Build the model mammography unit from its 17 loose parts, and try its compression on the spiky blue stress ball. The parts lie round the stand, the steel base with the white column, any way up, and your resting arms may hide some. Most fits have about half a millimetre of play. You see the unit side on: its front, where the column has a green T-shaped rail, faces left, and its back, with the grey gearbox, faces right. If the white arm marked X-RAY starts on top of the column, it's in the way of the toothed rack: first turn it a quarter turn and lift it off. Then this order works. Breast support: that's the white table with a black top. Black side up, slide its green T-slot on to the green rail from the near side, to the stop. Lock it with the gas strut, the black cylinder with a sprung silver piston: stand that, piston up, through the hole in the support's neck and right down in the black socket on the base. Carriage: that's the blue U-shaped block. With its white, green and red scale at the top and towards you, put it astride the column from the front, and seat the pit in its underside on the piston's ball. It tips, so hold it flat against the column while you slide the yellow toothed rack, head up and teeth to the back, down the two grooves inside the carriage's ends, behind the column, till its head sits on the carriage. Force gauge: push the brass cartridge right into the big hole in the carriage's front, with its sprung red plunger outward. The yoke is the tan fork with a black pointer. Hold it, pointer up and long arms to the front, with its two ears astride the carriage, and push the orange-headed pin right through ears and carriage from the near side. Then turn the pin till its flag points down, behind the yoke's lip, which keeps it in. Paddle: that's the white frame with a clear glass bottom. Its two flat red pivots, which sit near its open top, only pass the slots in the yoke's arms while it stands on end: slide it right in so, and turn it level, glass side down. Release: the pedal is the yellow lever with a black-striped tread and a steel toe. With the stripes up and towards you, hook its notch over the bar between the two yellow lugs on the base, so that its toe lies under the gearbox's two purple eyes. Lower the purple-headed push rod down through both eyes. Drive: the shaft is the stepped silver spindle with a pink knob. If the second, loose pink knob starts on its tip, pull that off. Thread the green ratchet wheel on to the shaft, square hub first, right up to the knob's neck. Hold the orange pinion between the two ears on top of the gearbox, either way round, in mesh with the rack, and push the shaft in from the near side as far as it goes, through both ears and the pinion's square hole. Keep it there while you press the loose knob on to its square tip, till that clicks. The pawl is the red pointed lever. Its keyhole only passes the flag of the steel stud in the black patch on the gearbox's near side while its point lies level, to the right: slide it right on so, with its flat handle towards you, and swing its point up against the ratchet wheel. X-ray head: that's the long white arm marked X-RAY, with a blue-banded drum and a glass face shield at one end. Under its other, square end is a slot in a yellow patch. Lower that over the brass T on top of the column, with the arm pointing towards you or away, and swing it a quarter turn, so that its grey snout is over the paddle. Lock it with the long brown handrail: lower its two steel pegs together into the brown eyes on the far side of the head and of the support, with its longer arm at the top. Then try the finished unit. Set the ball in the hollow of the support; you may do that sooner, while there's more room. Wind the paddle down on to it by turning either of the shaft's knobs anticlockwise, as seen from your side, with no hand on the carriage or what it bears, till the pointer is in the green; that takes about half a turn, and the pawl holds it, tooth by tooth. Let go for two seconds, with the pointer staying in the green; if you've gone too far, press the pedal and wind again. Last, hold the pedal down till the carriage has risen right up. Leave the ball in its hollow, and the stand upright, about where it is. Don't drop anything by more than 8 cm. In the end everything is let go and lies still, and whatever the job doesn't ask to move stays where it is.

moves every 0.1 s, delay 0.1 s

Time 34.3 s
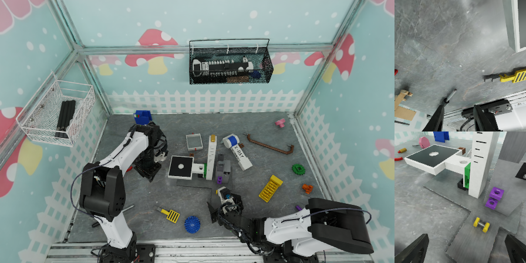C550 R520707330458542581589502545095 L445697346487598482582501443039

L472504479496513504500
L473504479496513504500
L471506477496514504500
L465508470494515505500
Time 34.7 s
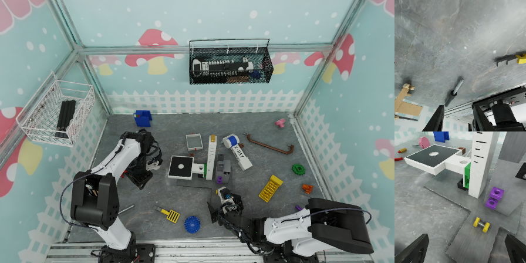C550 R520707330458542581589502545095 L436698338482596480575501434039

L472505478495512505500
L473505479496513505500
L472507478497514505500
L469508473496514505500
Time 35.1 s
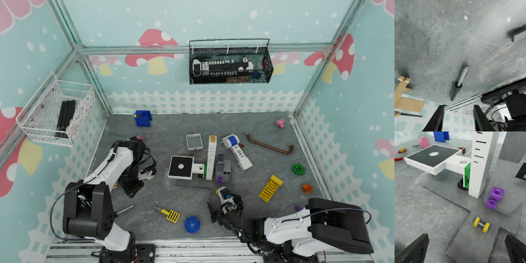C550 R520707330458542581589502545095 L428700331476595479567501426039

L473506478497513504500
L479509485497511503500
L483512489497508503500
L486513491498506502500
